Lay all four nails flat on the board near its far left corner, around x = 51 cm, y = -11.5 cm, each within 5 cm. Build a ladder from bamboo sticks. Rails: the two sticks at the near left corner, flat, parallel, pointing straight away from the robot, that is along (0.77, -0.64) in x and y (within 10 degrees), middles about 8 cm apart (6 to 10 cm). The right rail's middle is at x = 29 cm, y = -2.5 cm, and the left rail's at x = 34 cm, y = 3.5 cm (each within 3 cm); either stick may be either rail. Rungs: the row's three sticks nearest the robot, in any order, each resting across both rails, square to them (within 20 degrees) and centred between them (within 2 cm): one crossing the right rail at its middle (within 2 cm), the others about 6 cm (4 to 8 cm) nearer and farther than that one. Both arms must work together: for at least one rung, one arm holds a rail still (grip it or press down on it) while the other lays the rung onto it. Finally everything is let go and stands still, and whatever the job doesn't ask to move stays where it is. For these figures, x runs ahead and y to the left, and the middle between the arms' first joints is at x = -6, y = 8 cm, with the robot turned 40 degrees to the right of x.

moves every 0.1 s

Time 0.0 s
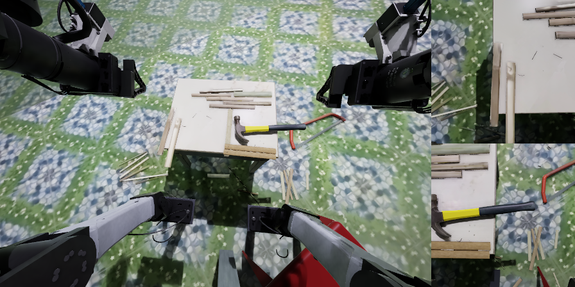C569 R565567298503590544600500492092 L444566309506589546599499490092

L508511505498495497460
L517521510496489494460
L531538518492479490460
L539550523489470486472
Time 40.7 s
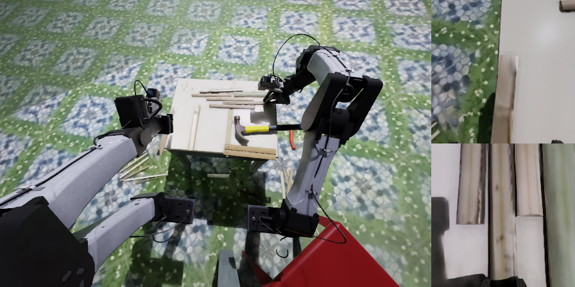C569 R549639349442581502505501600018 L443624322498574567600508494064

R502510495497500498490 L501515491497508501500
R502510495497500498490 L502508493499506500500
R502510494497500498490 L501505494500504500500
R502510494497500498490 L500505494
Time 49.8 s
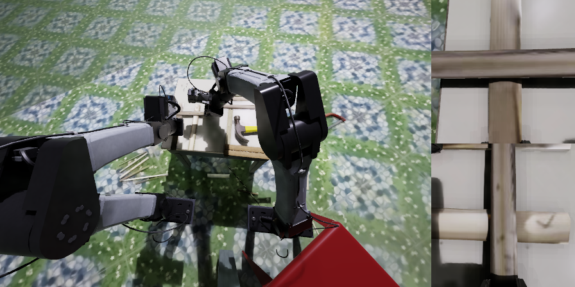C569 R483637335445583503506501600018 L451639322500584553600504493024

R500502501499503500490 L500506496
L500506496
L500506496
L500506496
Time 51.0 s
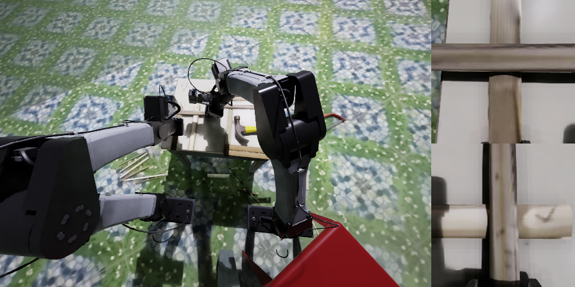C569 R483639335447585503509502600036 L451639322500584553600504493024

R496462505508499504500 L500506496
R495434508514499507500 L500506496
R511421514517499500500 L500503497499501500515
R527413521518500493500 L500500498500501500515
R549437529514500480500 L500498499501501500513
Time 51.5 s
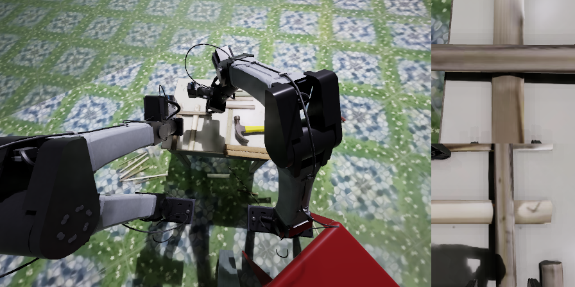C569 R486628334450587506509498600036 L451639322499584554600505494037

R568463537511501470500 L501497499
R577487538508501465500 L501468506511501499500
R578509535503500462500 L501440512521501499500
R557521523500498471500 L490427497523501499500
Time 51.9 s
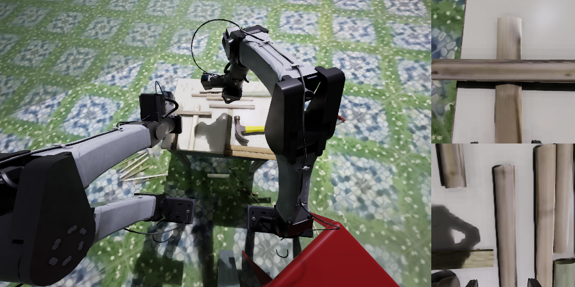C569 R510626344486599508511494599036 L451629324499579561600505494037

R536519516500497481500 L478433476518501499500
R518503511502497491500 L465458451507502500500
R508490510504497497500 L459475441501503500500
R504483510505497500500 L462483439499506501500
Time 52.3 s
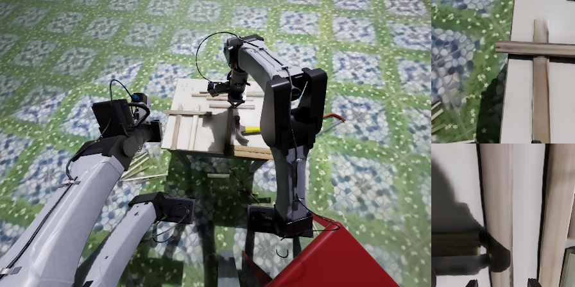C569 R516633345499600505510495599036 L437616307496577563600504501037

R502482509504497501500 L466483442500508501500
R501482508504498501500 L477484457502511501500
R501483508504498502500 L484481473506513503500
R501488506503498502500 L494478494509513504500
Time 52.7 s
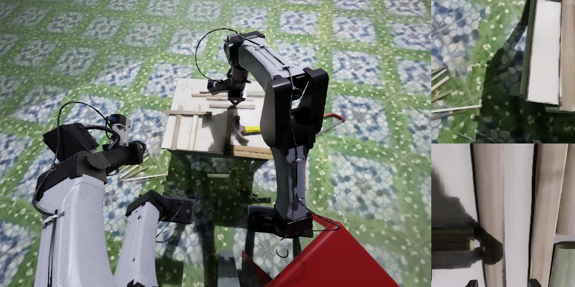C569 R516631346499600507508493599036 L428616289499583556600500502037

R501490503 L499479504511512505500
R500491502 L502482508510509505500
R498493501 L500485507508505504500
R498493501 L499486506507503503500
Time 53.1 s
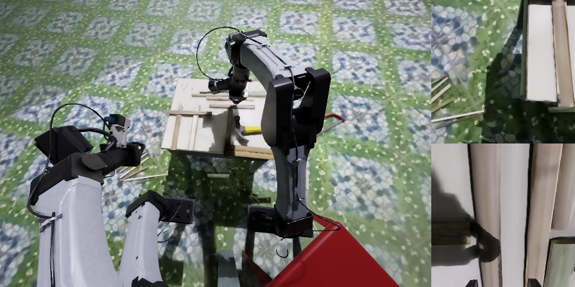C569 R517630347499600507507493599036 L428614289501581559600502495037

R498494501 L499487505507503503500
R498495500 L499488505506502502500
R498495500 L499492504504501502500
R498495500 L499495503
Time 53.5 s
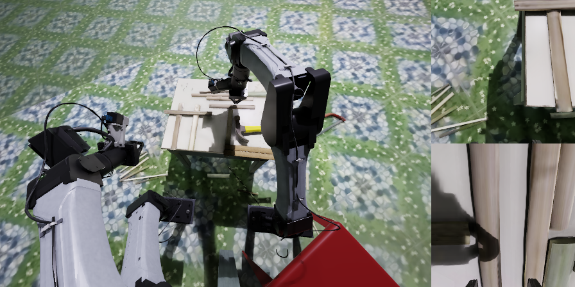C569 R517630347498600508507493599036 L428611290501578562600504493037

R498495500 L499498501
R499495500
R499497500
hold
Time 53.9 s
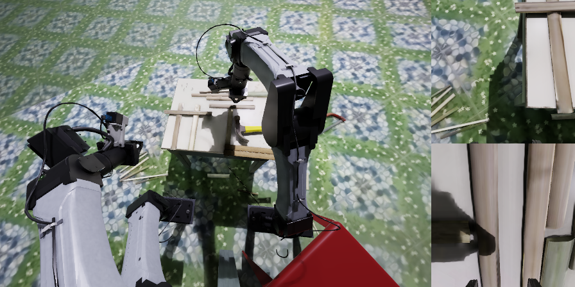C569 R516629347497600509507492599036 L428611290501578563600504493037

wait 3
R502513497497500499500
R504524495494500498500
R505531493493500498500
R505537492491500497500
R505541490490500497500
R505543489489500497500
R505539489490500497500
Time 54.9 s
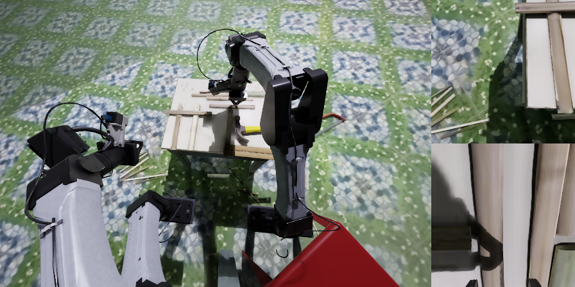C569 R517632346498600505507495600036 L428611290501578563600505493037

R505536489491500497500
R505533490491500497500
R505534489491500497500
R504533491492500497500
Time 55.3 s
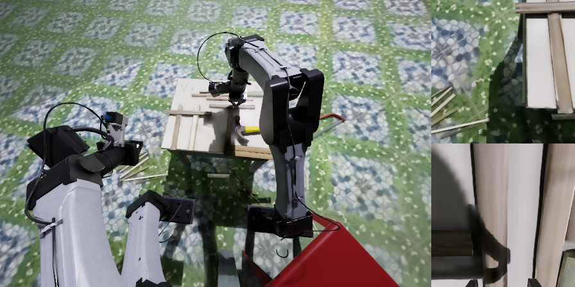C569 R517634346499600504507496600036 L428611290501578563600504493037

R504529492493500498500
R504527492493500498500
R504527492493500498500
R504527492493500498500
R504527492493500498500
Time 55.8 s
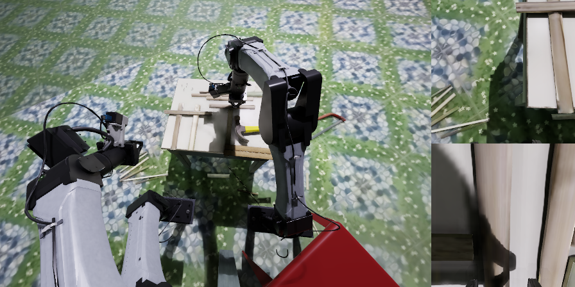C569 R517636346499600503507498600036 L428611290501578563600505493037

R504523493494500498500
R503514495497500499500
R502507497
R503507495
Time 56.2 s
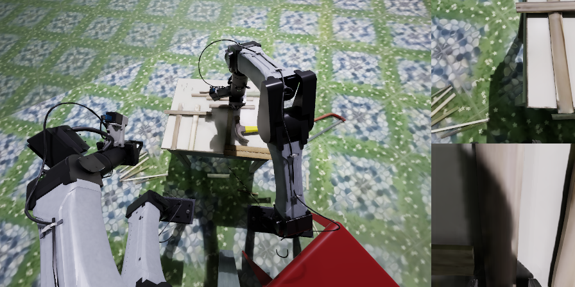C569 R517640345500600499507501600036 L428611290501578563600505493037

R503508495497500499489
R503509495497500499489
R502511494497500499469
R501513494496500499475
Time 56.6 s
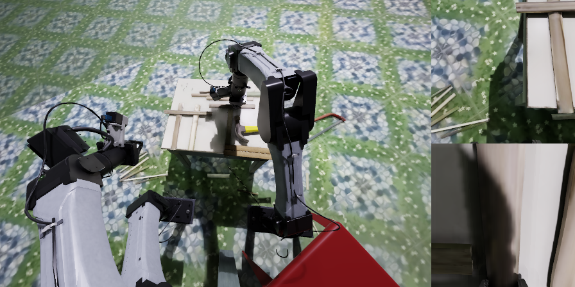C569 R518640345500600499507501600020 L428611290501578563600505493037

R502512493496500499481
R501511494497500499481
R499476501505500501481
R498442506513500503490
R483425501517500504490
R467410498520500506490
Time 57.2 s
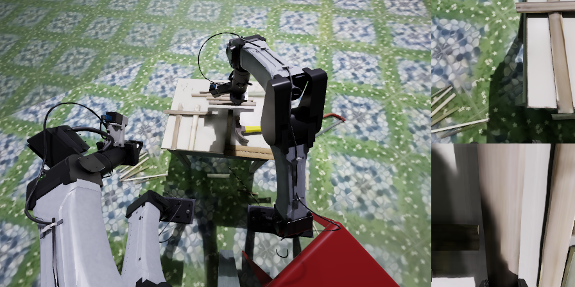C569 R517630345498600506507494600020 L428611290501578563600505493037

R445433485515501505490
R425467471507501503490
R418494461499502502490
R421504459497504501490
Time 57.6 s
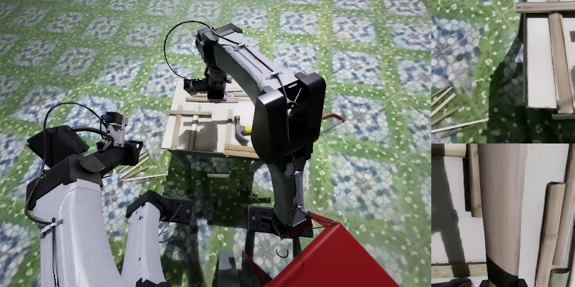C569 R496619338493599513503487599020 L428611290501578563600505493037

R427507463497506500490
R429509468497507500490
R440517474497507499490
R452524479496506498490
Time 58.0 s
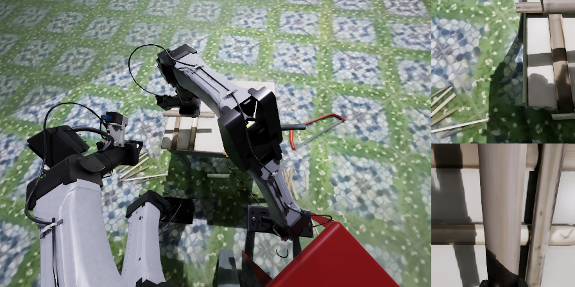C569 R471626325495600506504494600020 L428611290501578563600505493037

R473529486495506496490
R487531492495505495490
R495523497497504496490
R496514499499503498490
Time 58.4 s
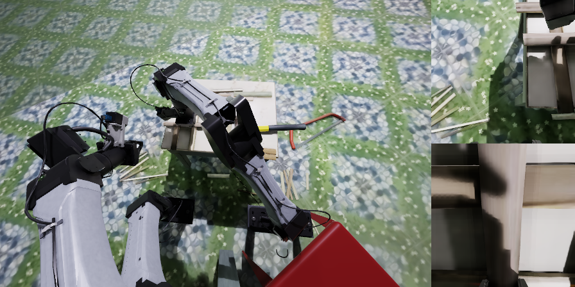C569 R468638321501600498507502600020 L428611290501578563600505493037

R494503501
R495500501
R495499501
R495499500
R495499500
